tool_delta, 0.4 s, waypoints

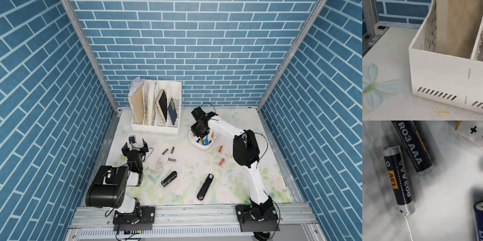R 107 832 561, -19 96 21, 66 28 -69, 10. L -265 769 462, -29 18 94, 96 3 29, 91. Camera 895, 1 77 64, 100 -1 0

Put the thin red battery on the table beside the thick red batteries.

R513521428498497488490 L500500500
